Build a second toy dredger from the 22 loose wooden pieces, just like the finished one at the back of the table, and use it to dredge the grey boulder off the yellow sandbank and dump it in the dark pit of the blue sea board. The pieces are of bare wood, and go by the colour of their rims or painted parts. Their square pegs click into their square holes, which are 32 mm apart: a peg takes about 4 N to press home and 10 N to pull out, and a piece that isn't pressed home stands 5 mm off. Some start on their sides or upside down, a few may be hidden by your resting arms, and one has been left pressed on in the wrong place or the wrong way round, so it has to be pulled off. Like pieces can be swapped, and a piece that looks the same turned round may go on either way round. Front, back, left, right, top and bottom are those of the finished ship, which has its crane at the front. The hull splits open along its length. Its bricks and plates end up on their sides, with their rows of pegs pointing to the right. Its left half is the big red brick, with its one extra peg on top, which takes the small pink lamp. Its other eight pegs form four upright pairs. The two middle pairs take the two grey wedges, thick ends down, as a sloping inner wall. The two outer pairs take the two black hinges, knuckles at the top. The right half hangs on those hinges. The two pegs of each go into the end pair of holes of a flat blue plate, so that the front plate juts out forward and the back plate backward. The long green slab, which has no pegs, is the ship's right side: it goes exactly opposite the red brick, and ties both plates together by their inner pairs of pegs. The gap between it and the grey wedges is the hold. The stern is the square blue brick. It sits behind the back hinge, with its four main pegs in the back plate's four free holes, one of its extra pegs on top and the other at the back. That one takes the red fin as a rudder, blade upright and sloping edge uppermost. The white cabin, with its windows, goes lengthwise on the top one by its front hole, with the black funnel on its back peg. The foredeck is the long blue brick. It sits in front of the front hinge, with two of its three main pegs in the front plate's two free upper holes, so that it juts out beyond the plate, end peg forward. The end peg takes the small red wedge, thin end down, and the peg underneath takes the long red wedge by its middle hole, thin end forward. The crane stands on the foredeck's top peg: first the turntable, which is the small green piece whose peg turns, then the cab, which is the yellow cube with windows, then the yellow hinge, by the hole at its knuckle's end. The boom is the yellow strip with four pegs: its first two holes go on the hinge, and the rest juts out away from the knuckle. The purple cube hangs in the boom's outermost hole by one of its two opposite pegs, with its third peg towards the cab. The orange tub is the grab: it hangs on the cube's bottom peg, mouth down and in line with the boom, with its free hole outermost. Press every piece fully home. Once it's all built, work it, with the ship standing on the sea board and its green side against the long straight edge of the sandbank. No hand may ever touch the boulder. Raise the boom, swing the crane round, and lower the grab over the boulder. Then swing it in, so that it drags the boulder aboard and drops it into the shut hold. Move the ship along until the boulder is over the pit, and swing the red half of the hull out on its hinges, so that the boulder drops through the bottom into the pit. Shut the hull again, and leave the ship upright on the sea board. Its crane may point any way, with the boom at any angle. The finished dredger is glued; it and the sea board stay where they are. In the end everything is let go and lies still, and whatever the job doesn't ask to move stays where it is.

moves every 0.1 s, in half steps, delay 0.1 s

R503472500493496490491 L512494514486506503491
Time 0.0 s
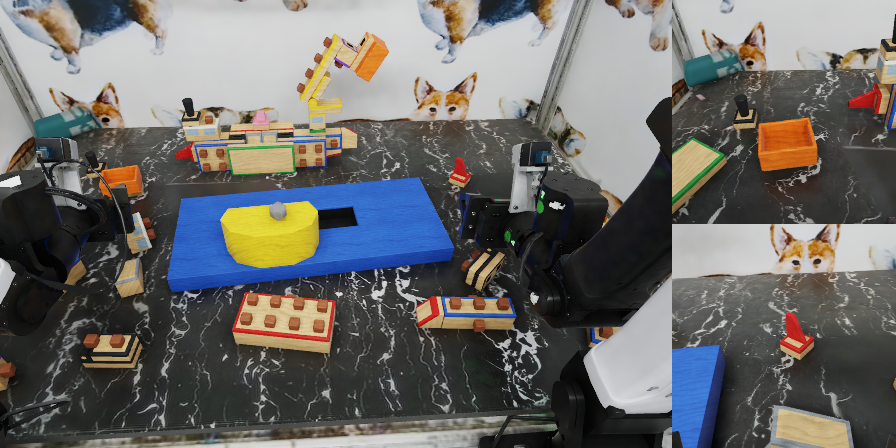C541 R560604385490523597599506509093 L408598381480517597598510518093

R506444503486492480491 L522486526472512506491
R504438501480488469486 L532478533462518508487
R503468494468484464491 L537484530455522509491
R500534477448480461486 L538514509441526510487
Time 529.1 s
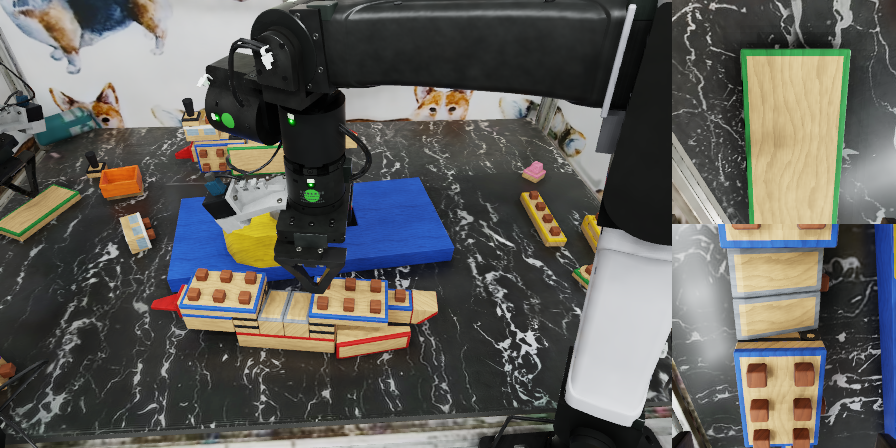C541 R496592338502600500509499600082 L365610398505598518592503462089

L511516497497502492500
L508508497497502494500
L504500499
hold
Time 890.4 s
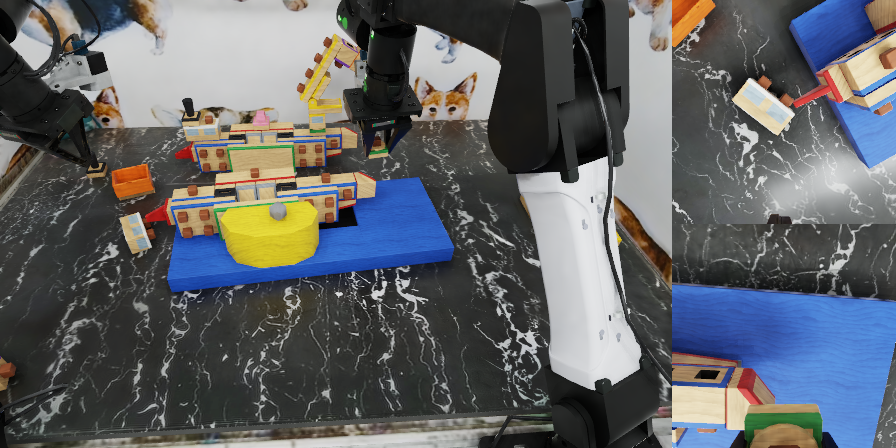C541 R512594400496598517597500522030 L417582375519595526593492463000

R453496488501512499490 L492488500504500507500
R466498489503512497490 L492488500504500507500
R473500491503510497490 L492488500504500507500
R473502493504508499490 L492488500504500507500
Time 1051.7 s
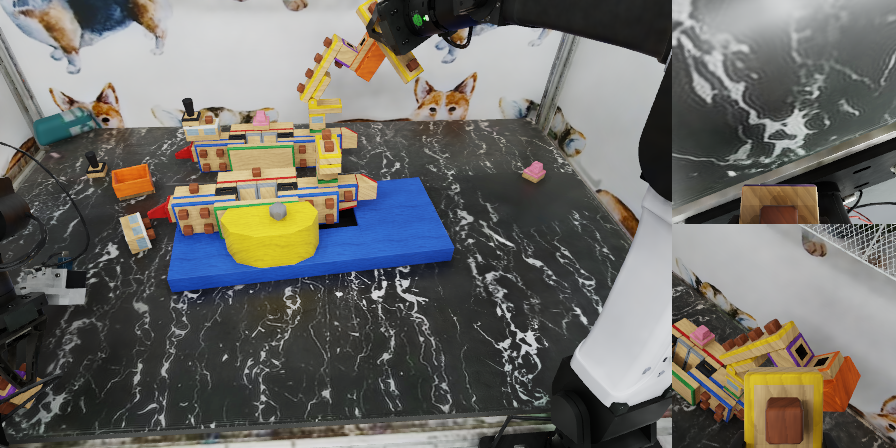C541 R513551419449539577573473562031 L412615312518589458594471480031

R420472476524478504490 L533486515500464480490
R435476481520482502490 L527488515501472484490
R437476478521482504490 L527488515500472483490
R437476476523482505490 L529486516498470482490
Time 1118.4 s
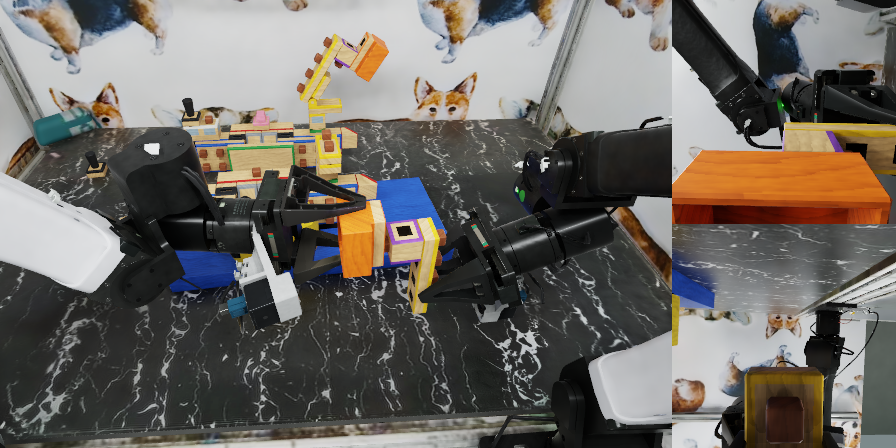C541 R523596334410541490513505401031 L508573333600496492504600505064

R499502499 L506496503503498497490
R499504496499498499490 L511492503503496497490
R499504496 L510492504503496497490
R499504496 L510488504504496496490
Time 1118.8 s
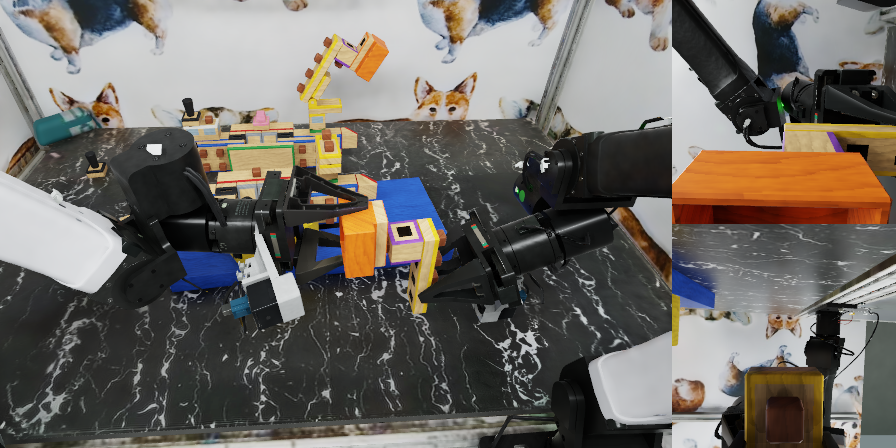C541 R523596334410542491513506401031 L508573333600496492504600505064

R498506493497496497490 L511486505507496496490
R500506492499496496490 L510484507507496496490
R500508492497496494490 L510482507508496494490
R500508492497496494490 L507482507507496493490
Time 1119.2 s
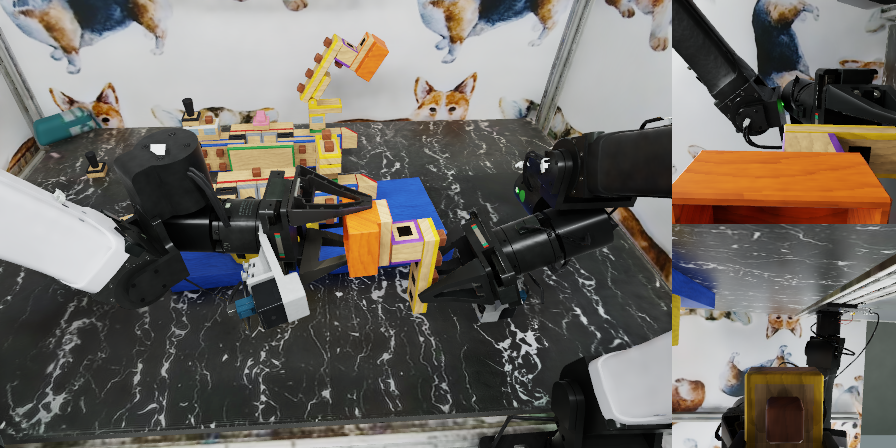C541 R523596334409541491513506401031 L509573333600496493504600505064

R500508492497496494490 L506484506507496493490
R500508492497496494490 L506484506507496493490
R498508490497496494490 L506484506507496493490
R498508490497496494490 L504482504506496494490
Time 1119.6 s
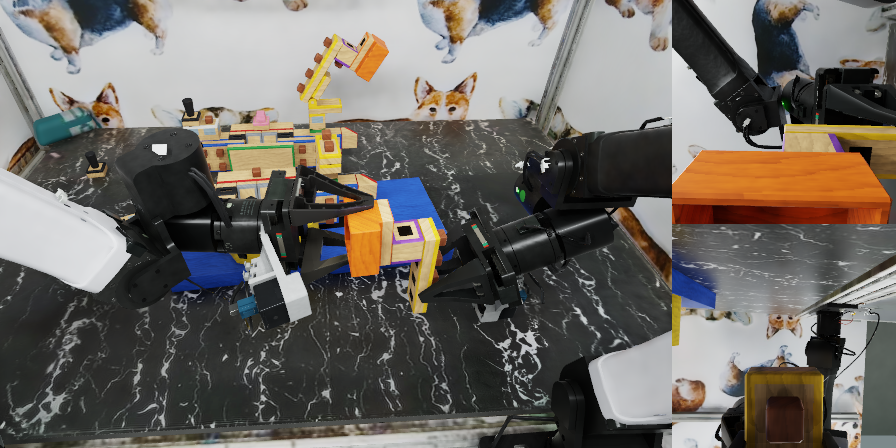C541 R523596334409542491513506401031 L510573333600496493504600505064

R498508490497496494490 L504482504506496494490
R498508490499496496490 L504482504506496494490
R498508490499496496490 L504482504506496494490
R498508490499496496490 L504482504506496494490
R498506490499496496490 L504482504506496494490
R498506490499496496490 L504482504507496493490
R498506490499496496490 L504482504507496493490
R500506492 L503484503507498496490
R498504493 L501486501506498497490
R499502496499498499490 L499490501
R499500499 L497494500504500499490
R500498500499500501490 L494498497503502500490
R500496503 L491502494501504501490
R500494506500502503490 L490506493
R500492506 L488510489500506503490
R500492506 L488510489
R500492506 L488510489
R500492506 L488510489
R500492506 L488508489
R500492506 L488510489
R500492506 L490510490
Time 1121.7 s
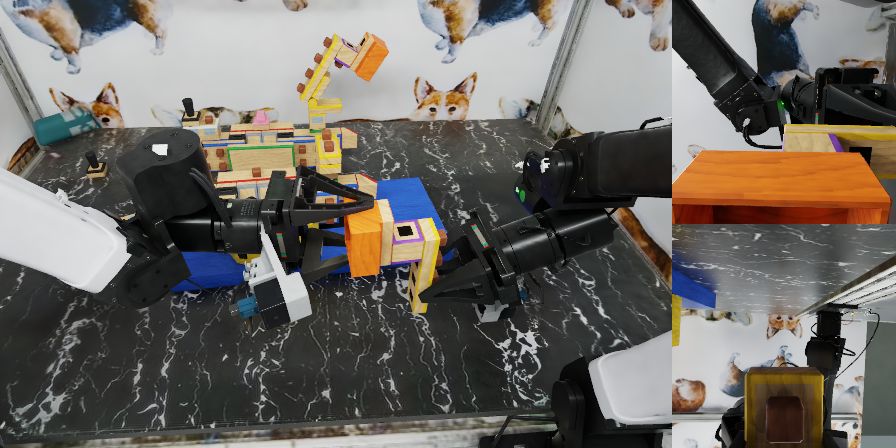C541 R523596334410542491513506401031 L510573333600496493504600505064

R500492506 L490508490
R500492506 L490510490
R500492506 L490508490
R499496504 L493506493499504501490
R499498501 L497502497500502500490
R499502501500500500490 L500500500
L499500499500500500520
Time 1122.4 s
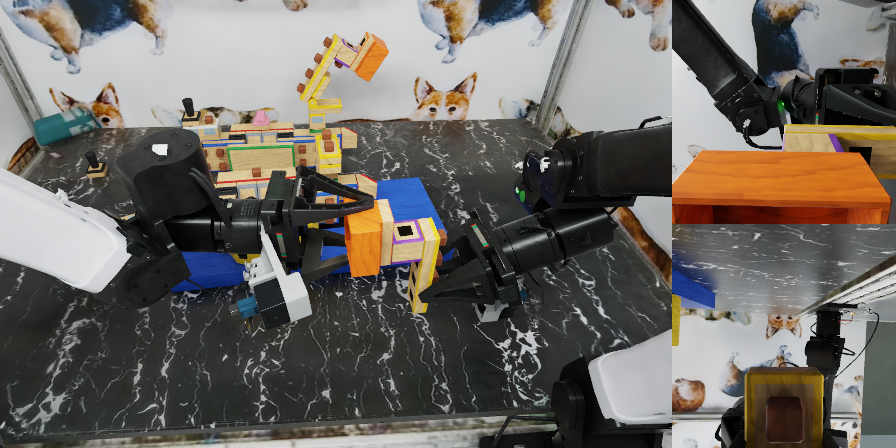C541 R523596334409541491513506401031 L510573333600496493504600505064

L499500499500500500520
L499500499500500500518
hold
hold
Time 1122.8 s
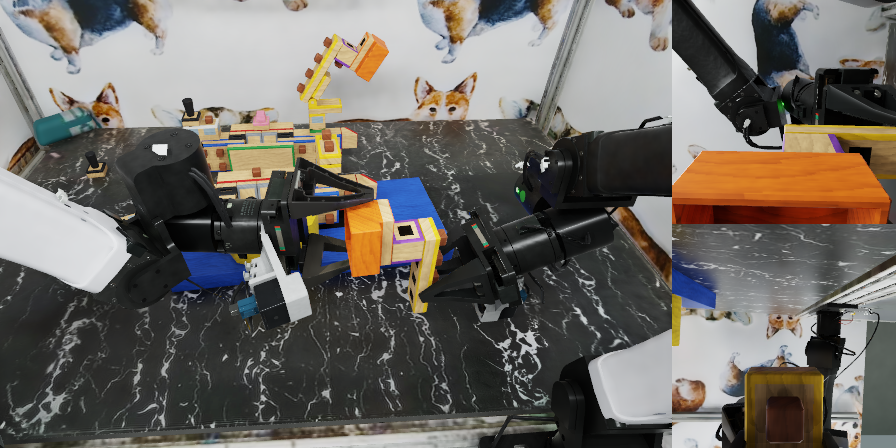C541 R523596334409541491513506401031 L510573333600496493504600505082

hold
hold
hold
hold
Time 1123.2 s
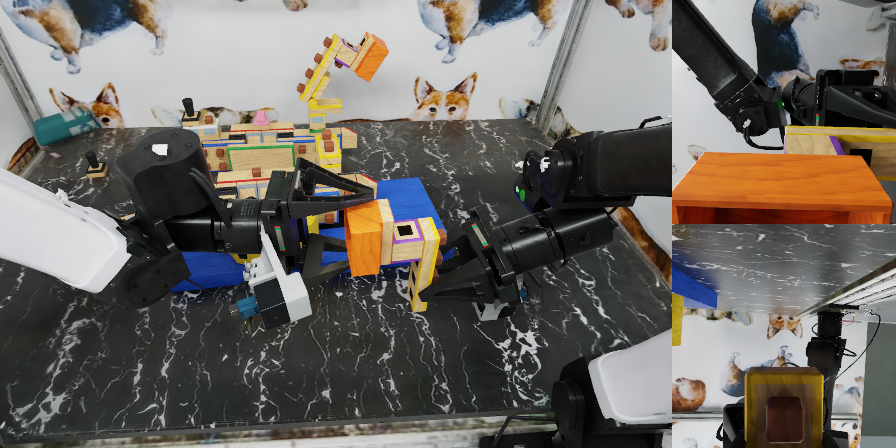C541 R523596334409542491513506401031 L510573333600496493504600505082

hold
hold
L479502502
L456502502
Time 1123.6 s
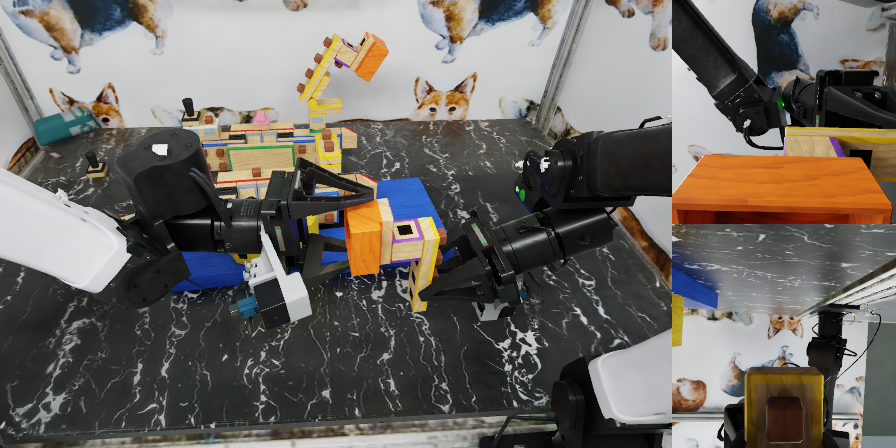C541 R523596334409542491512506401031 L509574333600496493504600505082

L441500504
L434494503
R498482493510490496490 L458492498
R497466489517480491490 L479494493500506497500
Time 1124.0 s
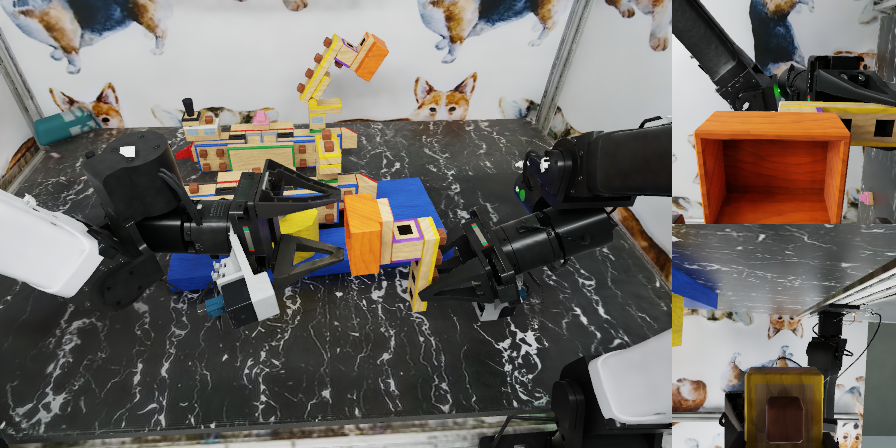C541 R522596334410542490514507401031 L500574334600497495503600504082

R498464484527468487490 L494494492500506497500
R501476482534462482490 L496494496
R505496477534458477490 L496496499
R509506476532456475490 L497496500
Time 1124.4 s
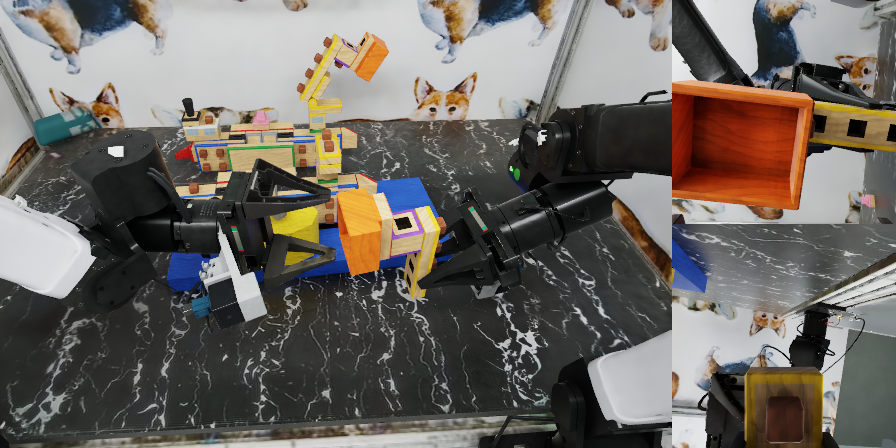C541 R521591333414547483530520407031 L499574333600496493504600505082

R511508483533456474490 L497496500
R512510487535456475490 L497496500
R514508491536454474490 L496496501
R515508495535454473490 L496496501
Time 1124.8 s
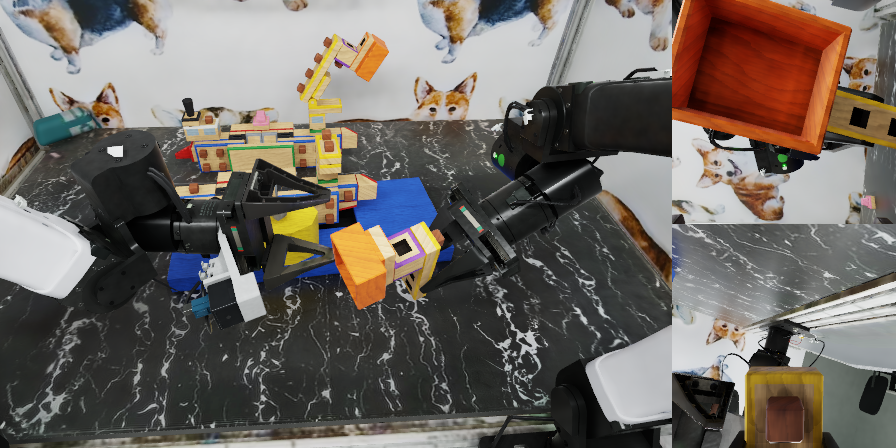C541 R521591332423558474550531419031 L499574333600496493504600505082

R517506503535454473490 L496496501
R517506505535454473490 L497496503
R519506510535454473490 L497496503
R520504514535454473490 L499498501
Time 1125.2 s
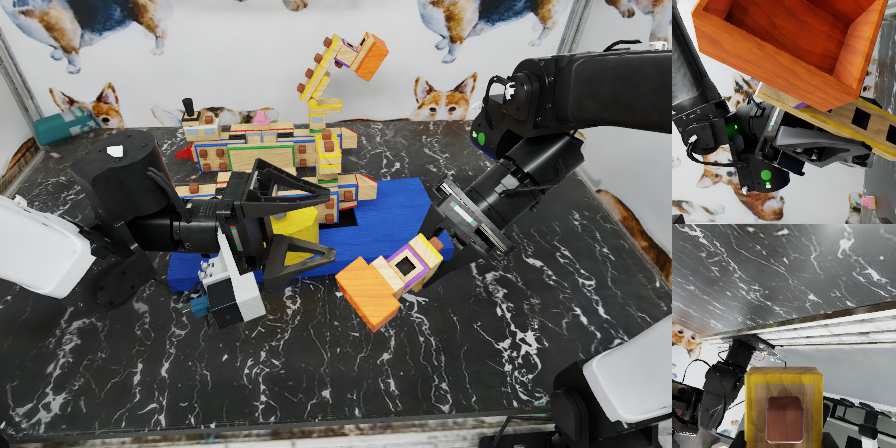C541 R521591333433568470566537435031 L499574333600496493504600504082

R519500521535454473490
R519498527535456470490
R518494531535456470490
R518492536536456468490
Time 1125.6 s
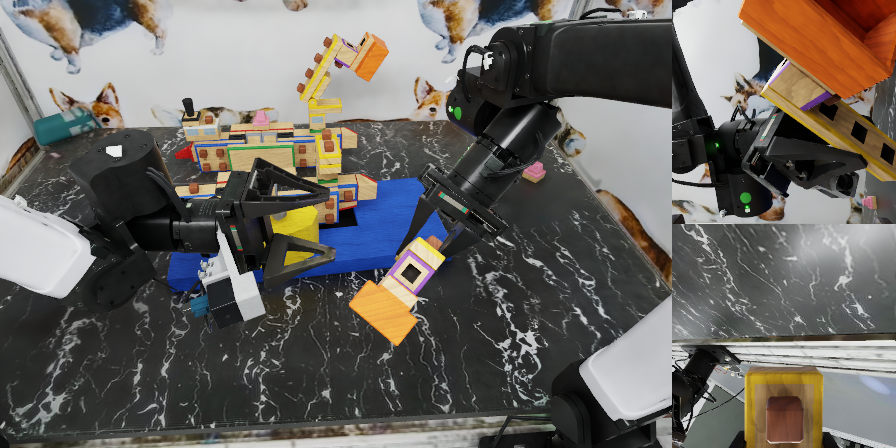C541 R520589339447579470582539459031 L499573333600496493505600505082

R516488544538458467490
R515486548538460467490
R512482554539462465490
R512480559540464464490
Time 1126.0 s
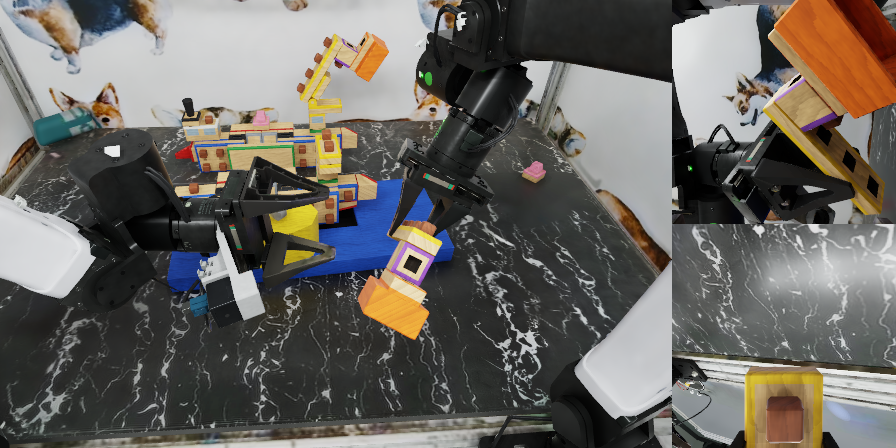C541 R519586345459588475591536478031 L499573333600495493505600505082

R508474566543466464490
R506470572545468462490
R500464578547472462490
R497462581550476462490
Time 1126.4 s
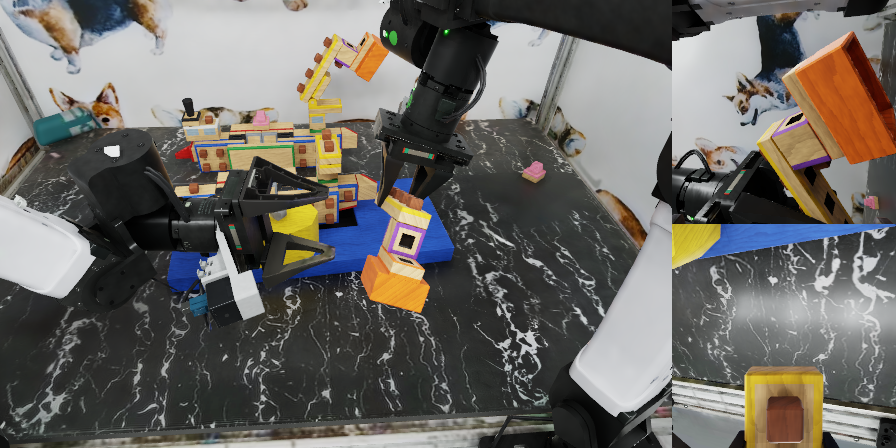C541 R514580356475596490597526501031 L499573334600495493505600505082

R507474559538484470490
R505470561539488471490
R501466568542490471490
R497468564539492474490
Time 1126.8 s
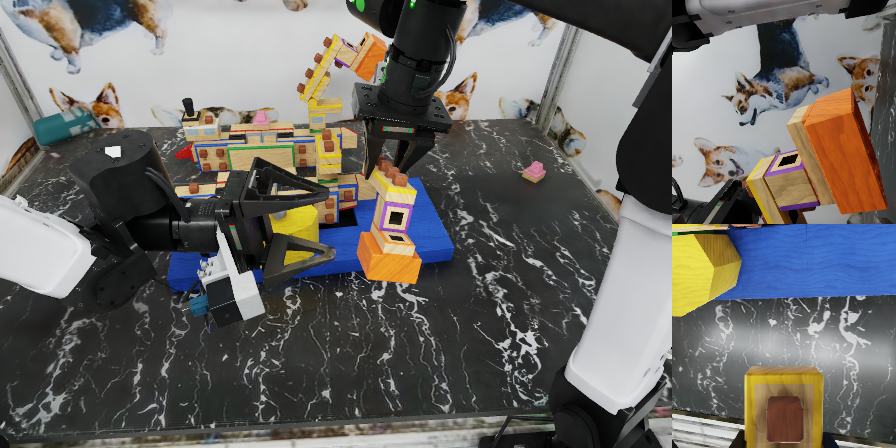C541 R511576364483598504598516510031 L499574334600496493505600504082

R494468564541494478490
R497472561539498479490
R494470564541500481490
R494470558538502484490
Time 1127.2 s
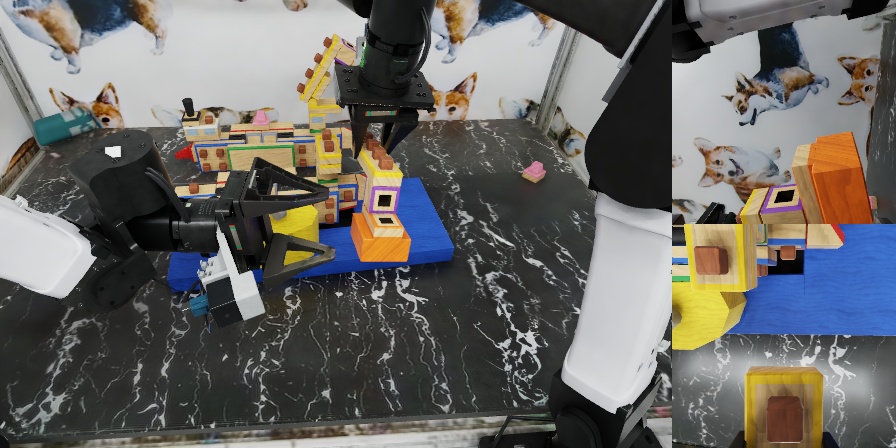C541 R509573368488598514598509515031 L499574334600496493505600504082

R495484554535504487490
R498494551534504488490
R499500547531506491490
R501504542528506491490
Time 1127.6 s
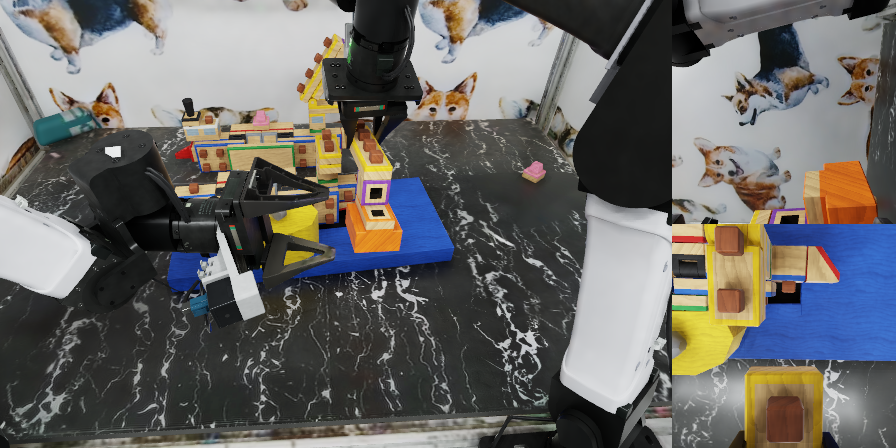C541 R507574372492597523599505516031 L499574334600496493505600504082

R501500540530506492490
R498494540531506494490
R499490538531506494490
R502480535530506495490
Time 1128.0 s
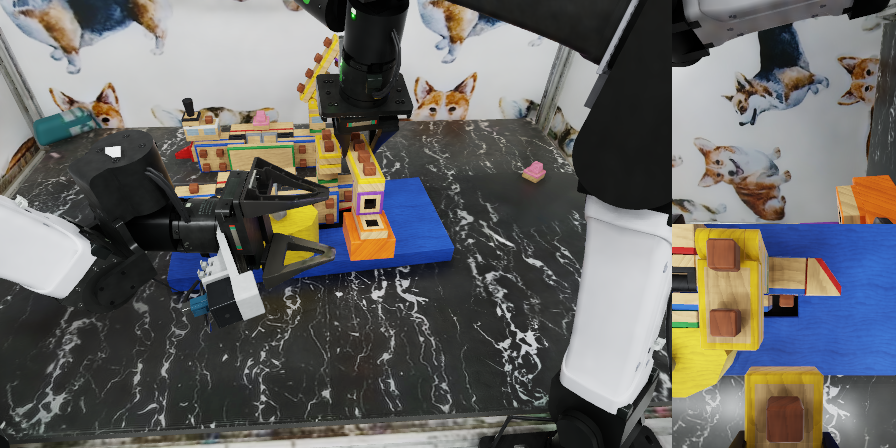C541 R506578374494596526599502515031 L499574334600496493505600504082

R505476532528504497490
R508472527525504497490
R510472524523504497490
R510468521523504497490
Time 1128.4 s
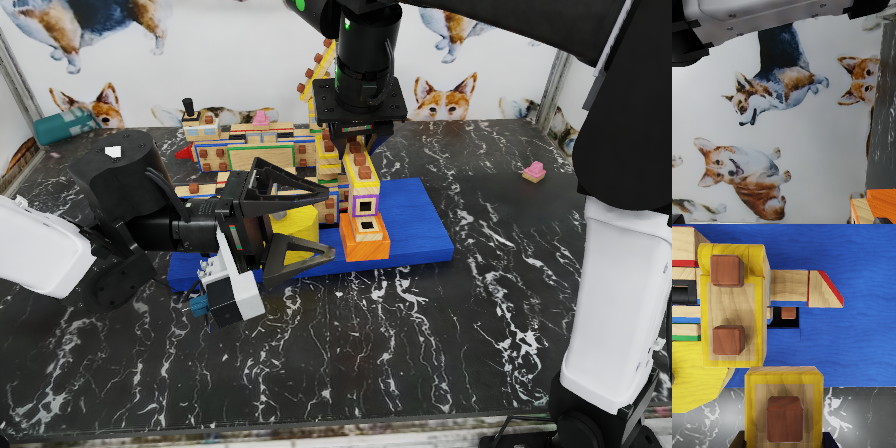C541 R505579375494596529599501515031 L499574334600496493505600504082

R510468521521504498490
R510468521521504498490
R512468520520504497490
R512468520520504497490
R512468520520504497490
R512468520520504497490
R512468520520504497490
R510470518520504497490
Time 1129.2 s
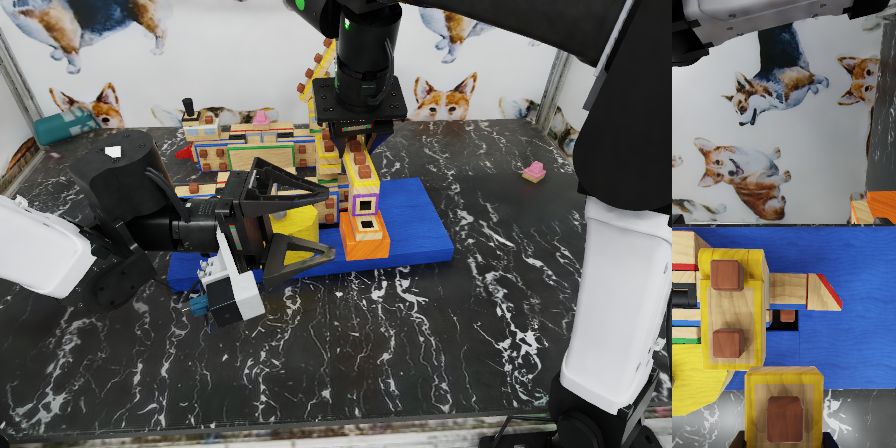C541 R505578376495595531599501514031 L499574334600496493505600504082

R507474515516502498490
R503484511511502500490
R502494510507502498490
R500496508507502498490
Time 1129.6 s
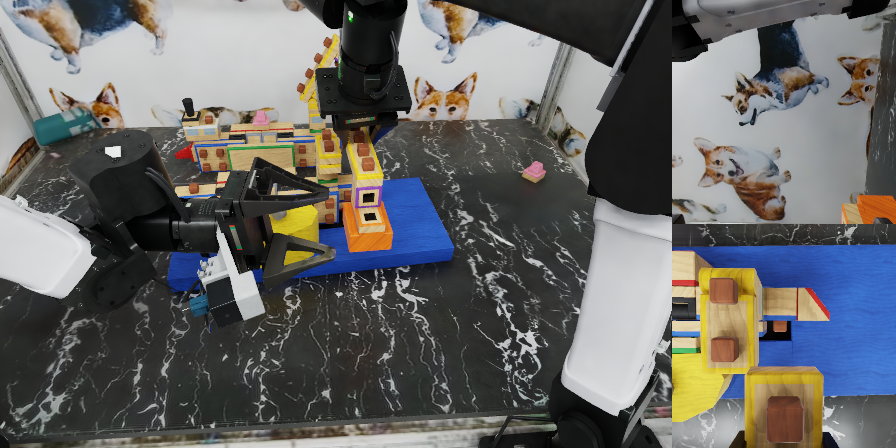C541 R506575377495593535599500514031 L499574334600496493505600504082

R502496507
R502496507
R503498506
R503498506
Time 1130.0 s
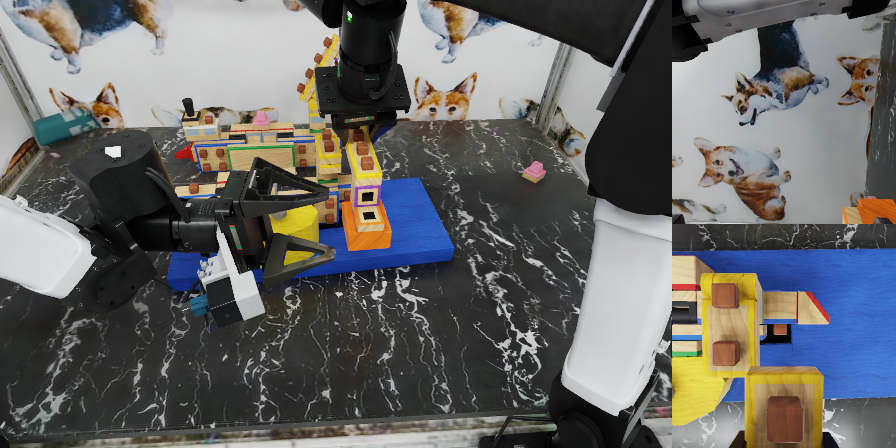C541 R506575377495593536599500513031 L499574334600496493505600504082

R501498504
R501498504
R501498504
R503498506
R503498506
R503498506
R504498504
R504498504
R503498503
R503498503
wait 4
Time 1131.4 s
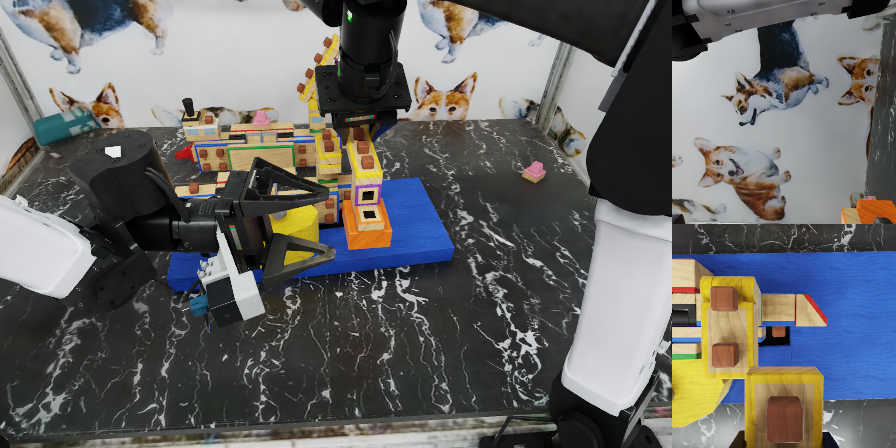C541 R506575378496593537599499513031 L499574334600496493505600504082

hold
hold
hold
hold
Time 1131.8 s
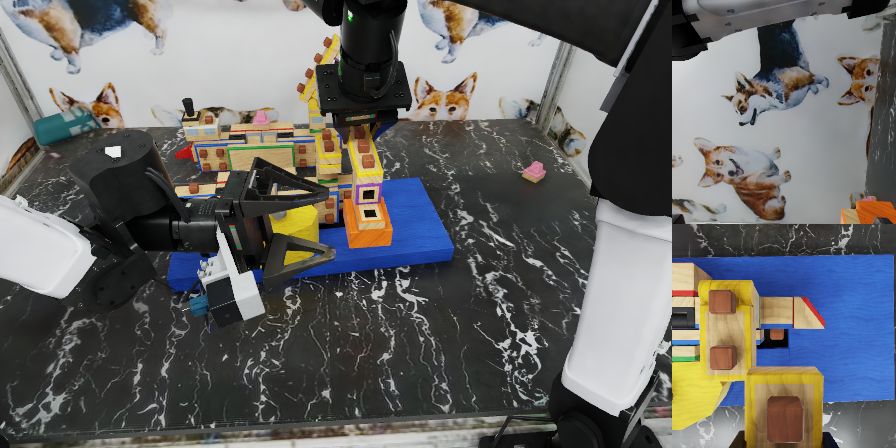C541 R507575378496592538599499513031 L499574334600496493505600504082

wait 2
R486504514497498500490
R474506530
R461510543
R458518546496496499490
R471524533494496497490
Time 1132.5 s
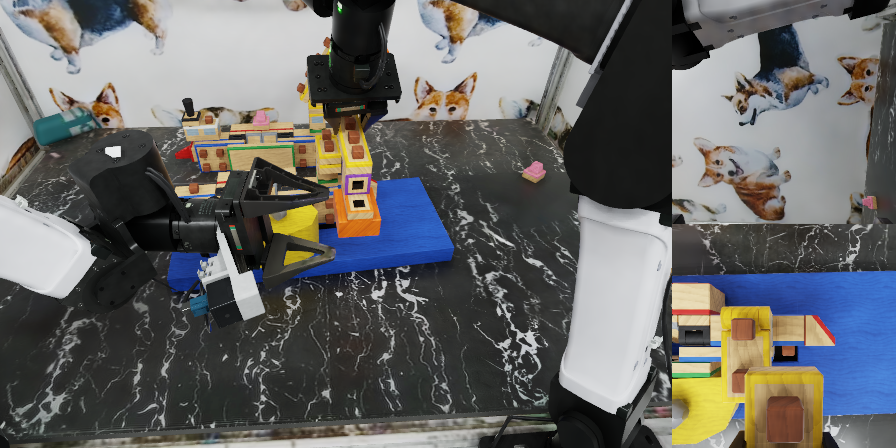C541 R501574384494592540599500513031 L499574334600496493505600504082

R478522526493496496490
R482516522494496497490
R479516522494496497490
R483520517493496496490
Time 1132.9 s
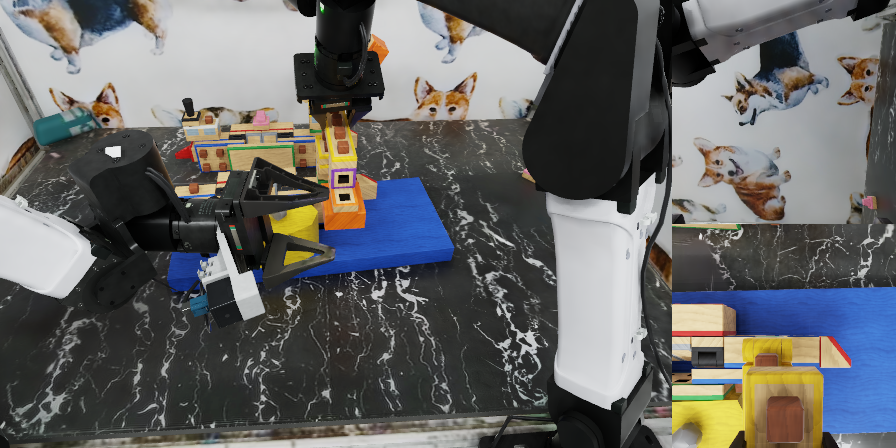C541 R498574387494591540599501513031 L499574334600496493505600504082

R485522516493496496490
R489520512493496496490
R493526507493496496490
R496530504493496496490
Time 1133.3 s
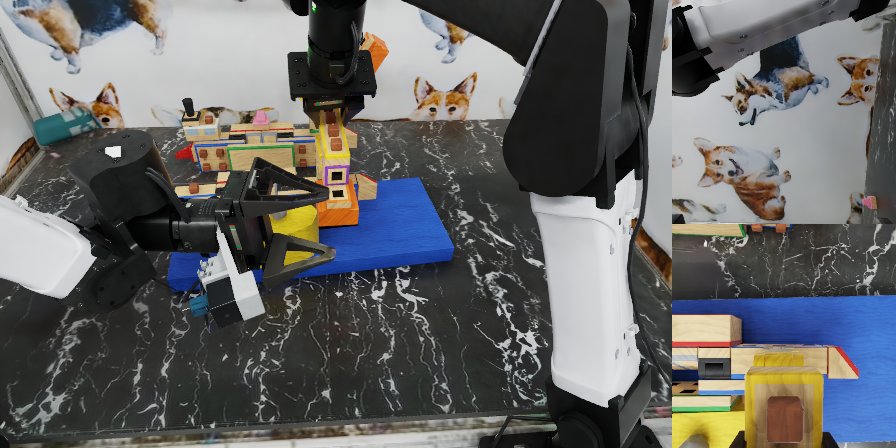C541 R497575389494591540599501513031 L499574334600496493505600504082

R496530504493496496490
R496530504493496496490
R496526504494496497490
R496526504494496497490
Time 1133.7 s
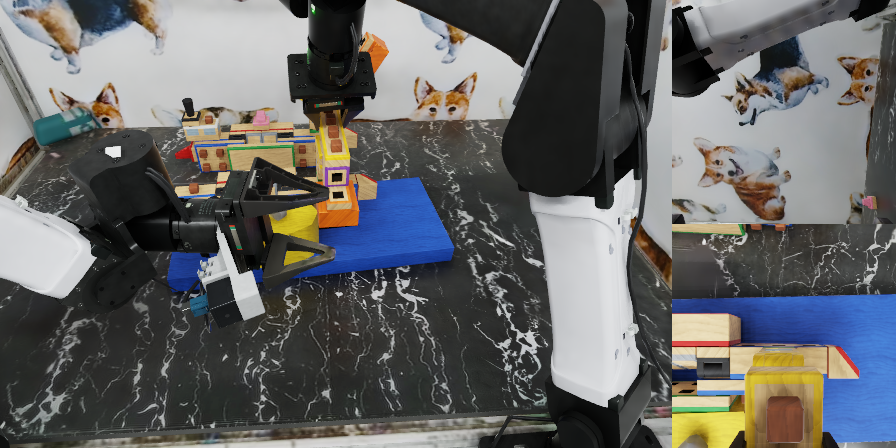C541 R497575389494592540599500513031 L499574334600496493505600504082

R496526504494496497490
R496522504494496497490
R494520506494496497490
R496520504494496497490
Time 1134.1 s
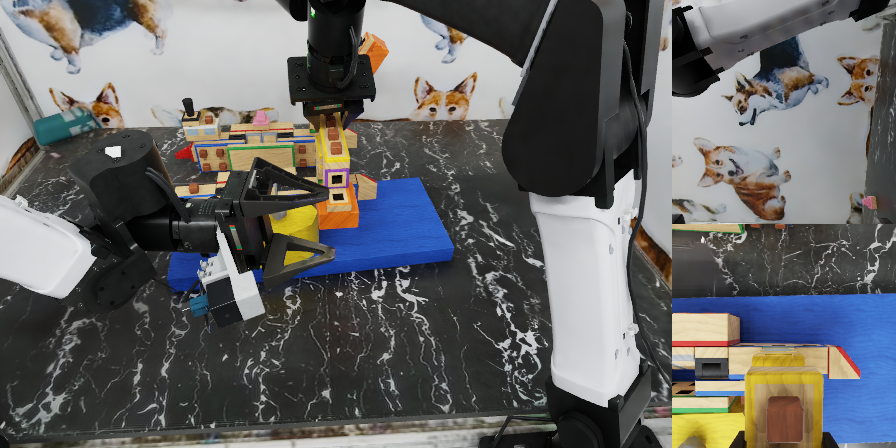C541 R497576389495592539599500513031 L499574334600496493505600504082

R496520504494496497490
R496520504494496497490
R496520504494496497490
R496520504494496497490
R496518504494496497490
R494516503
R496506501
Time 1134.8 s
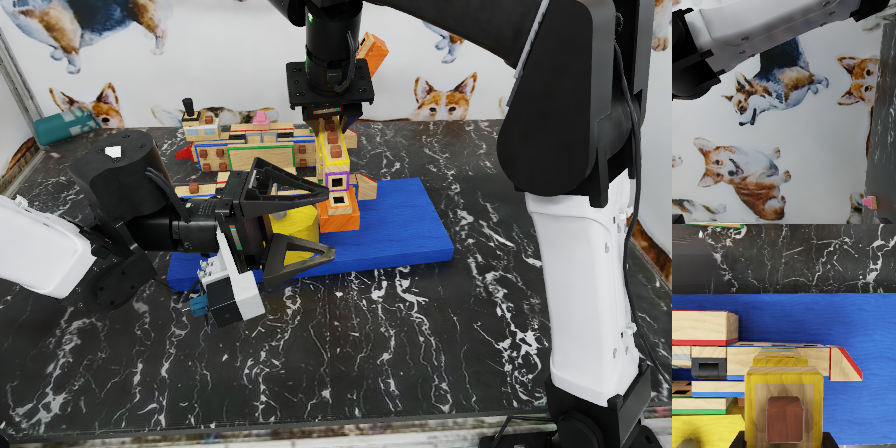C541 R497579389496593537599498515031 L499574334600496493505600504082

R497496500
R499496501
R497496500
R497496500
R497496500
R499496501
R499496501
R499494501
R497494500
R497496500
hold
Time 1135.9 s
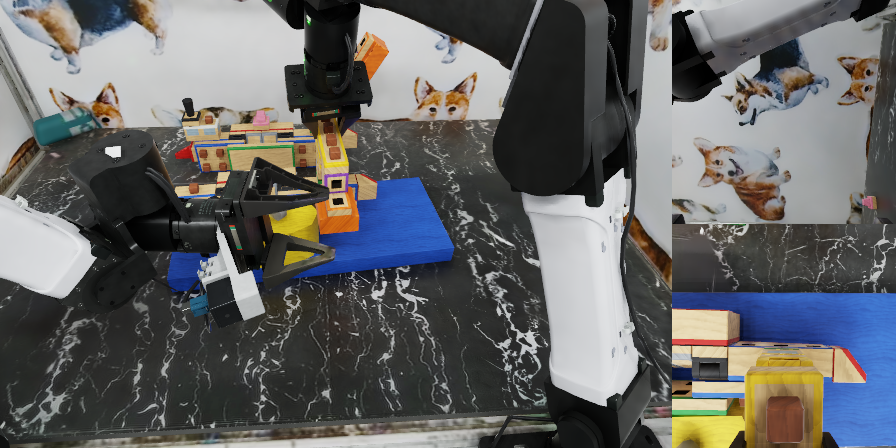C541 R496579389495593537599499516031 L499574334600496493505600504082

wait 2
R503502500
R503506500
R503508500
R501510499
R501508499
R501506499
R503506500
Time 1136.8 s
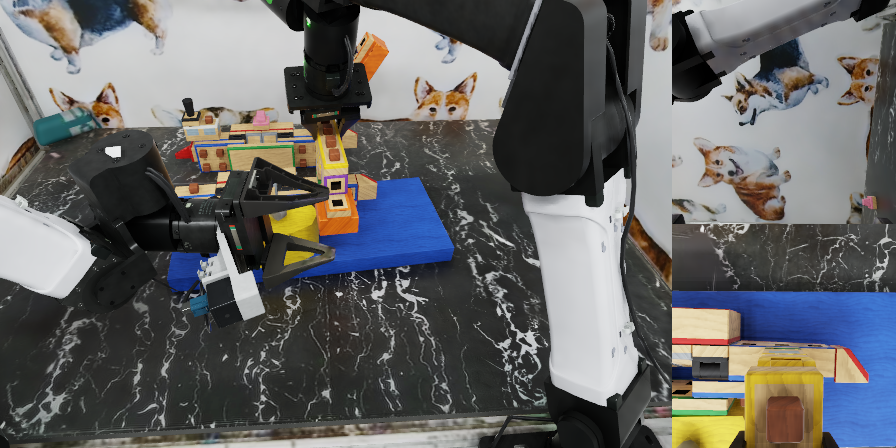C541 R496580389495593537599499516031 L499574334600496493505600504082

R503508500
R503512500
R503514497
R503514497
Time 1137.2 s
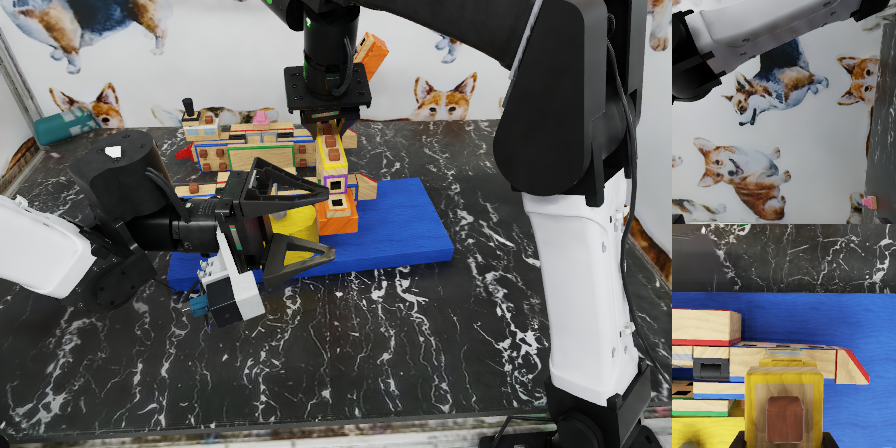C541 R496580389495593537599499516031 L499574334600496493505600504082

R504514499
R504514499
R504514499
R503514497
R503514497
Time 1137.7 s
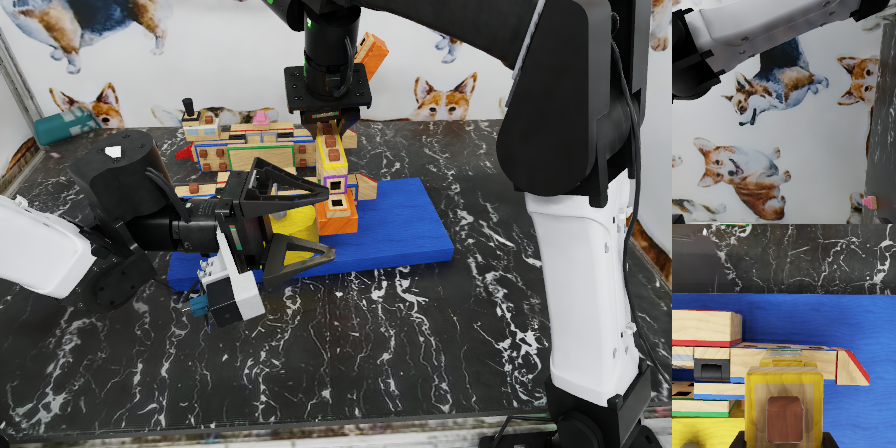C541 R496579389494592538599500516031 L499574334600496493505600504082

R503514497
R504514499
R504500499
R504486499
R504486499
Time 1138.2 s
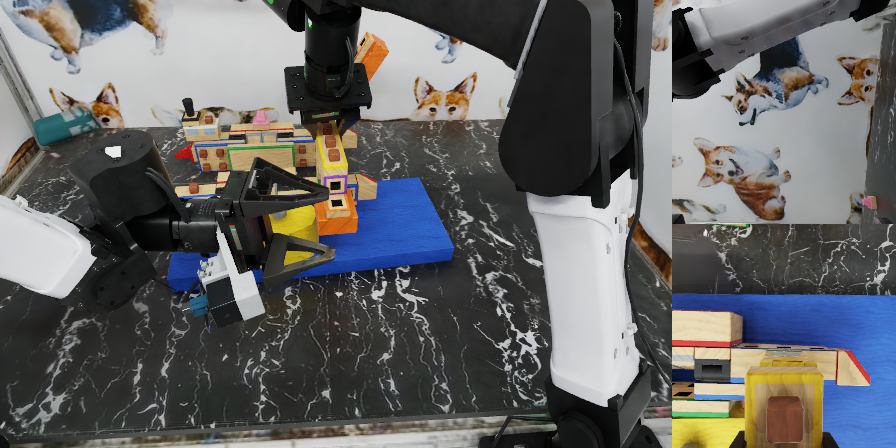C541 R496579389494592538599500516031 L499574334600496493505600504082

R504486499
R506492497
R506496497
R504496499
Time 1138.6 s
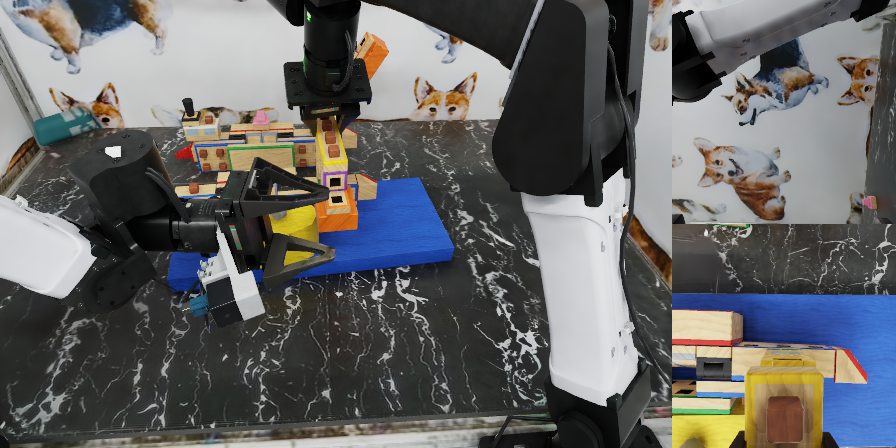C541 R496578389494593537599499516031 L499574334600496493505600504082

R503496500
R503496500
R503496500
R503496500
R503496500
R503496500
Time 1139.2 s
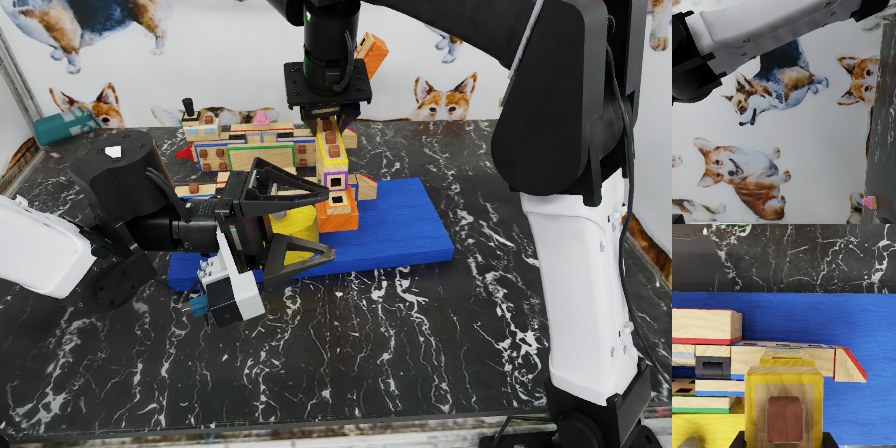C541 R496578389495593537599499516031 L499574334600496493505600504082

R503496500
R503496500
R503496500
hold
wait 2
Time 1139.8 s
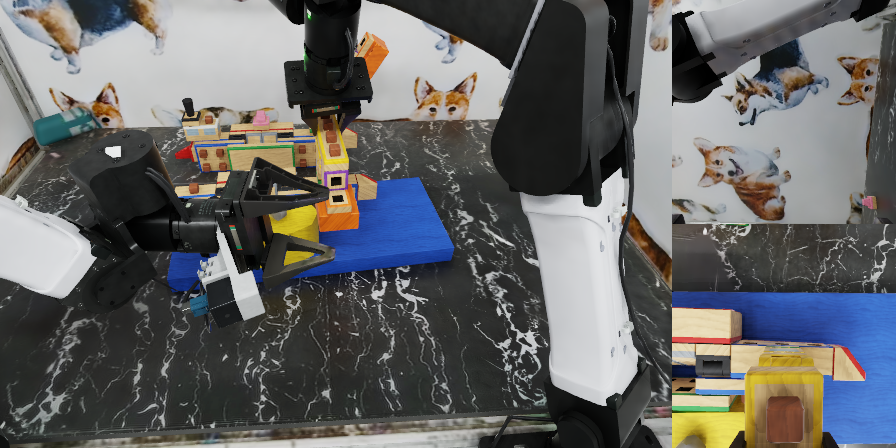C541 R496578389495593537599499516031 L499574334600496493505600504082

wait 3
R499504501
R499506501499502501490
R500508500
R501510501
R501510501
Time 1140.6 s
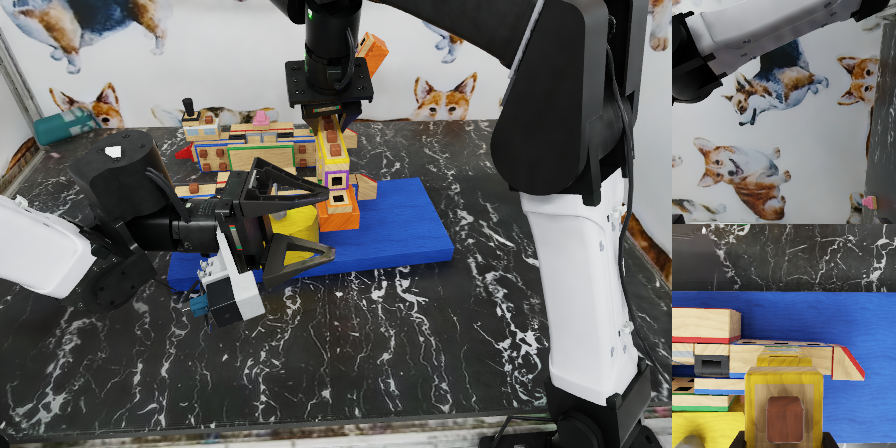C541 R496578389495593536599500516031 L499574334600496493505600504082

R500510500
R500510500
R499508499
R497508500
